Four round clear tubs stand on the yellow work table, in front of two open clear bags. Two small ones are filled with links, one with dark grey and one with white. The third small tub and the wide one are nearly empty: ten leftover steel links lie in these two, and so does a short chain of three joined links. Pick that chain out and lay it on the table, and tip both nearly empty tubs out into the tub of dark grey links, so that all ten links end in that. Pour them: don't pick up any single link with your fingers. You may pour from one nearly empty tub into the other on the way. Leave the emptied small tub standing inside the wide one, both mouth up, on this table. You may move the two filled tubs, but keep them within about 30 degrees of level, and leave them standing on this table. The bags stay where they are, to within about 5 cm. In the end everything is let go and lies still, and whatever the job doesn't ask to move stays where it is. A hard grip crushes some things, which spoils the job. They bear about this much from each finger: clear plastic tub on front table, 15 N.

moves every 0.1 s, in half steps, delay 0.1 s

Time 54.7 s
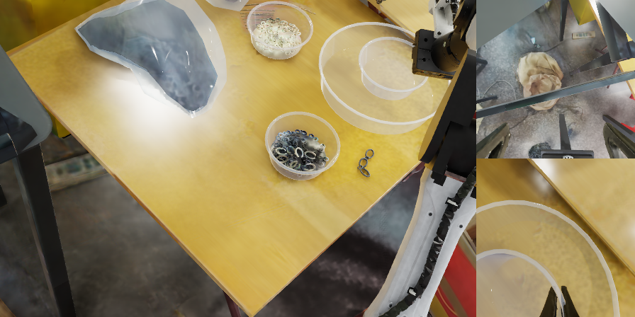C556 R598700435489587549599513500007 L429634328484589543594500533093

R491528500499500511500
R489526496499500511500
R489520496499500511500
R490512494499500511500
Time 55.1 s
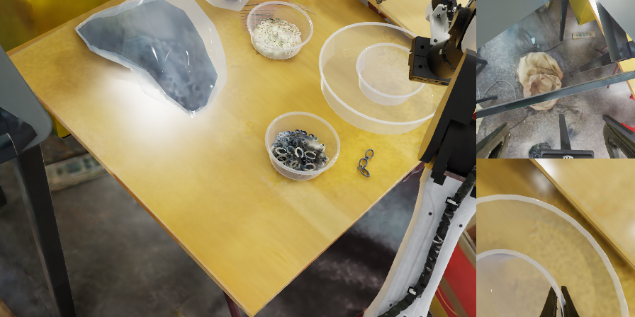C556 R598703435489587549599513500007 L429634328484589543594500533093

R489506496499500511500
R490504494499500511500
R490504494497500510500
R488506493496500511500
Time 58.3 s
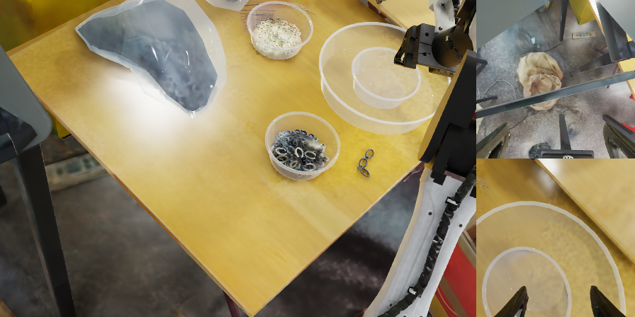C556 R595691432483588545598519499081 L429634328484589543594500533093

R491378467508500498519
R493398471508500498505
R496432482505500498500
R498452487
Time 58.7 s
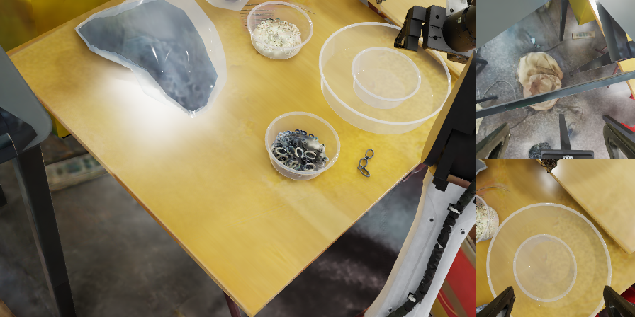C556 R594681429484587546598519499092 L429634328484589543594500533093

R499458493505500498500
R501460498508500498500
R502458501509500496500
R502458501509500496500
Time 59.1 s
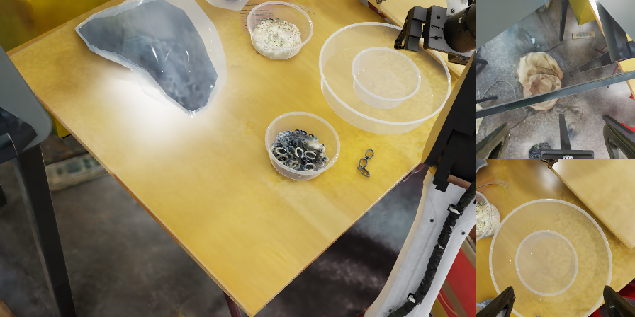C556 R594681428483588545598519499092 L429634328484589543594500533093

R502460501509500496500
R502466501508500498500
R502480501
hold
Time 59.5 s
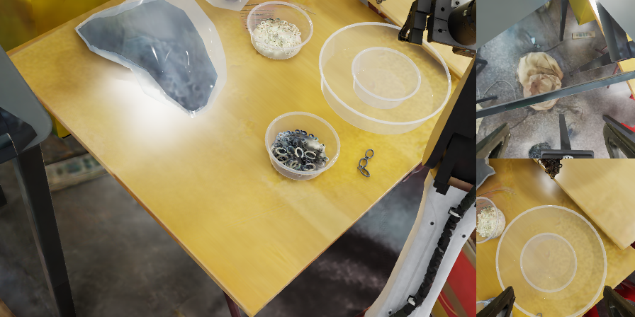C556 R594675428485586548598518500092 L429634328484589543594500533093

R499508502
R499508502
R499508502
R499508502
R499508502
R499508502
R499508502
R500508500
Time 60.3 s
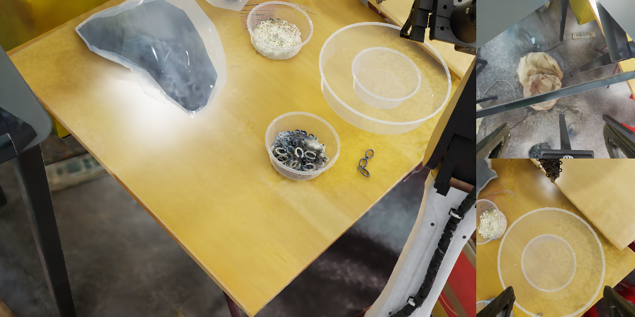C556 R594675428485586549598518500092 L429634328484589543594500533093

R500510500
R500510500
R500508500
R498508499
R498508499
R498508499
R501508498
R501508498
R500508500
R498508499
R500506500
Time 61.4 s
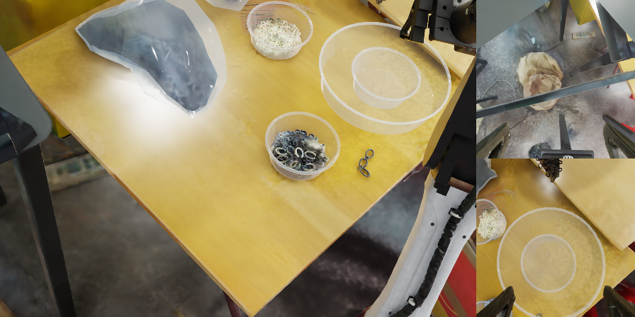C556 R594675428485586549598518500092 L429634328484589543594500533093

done
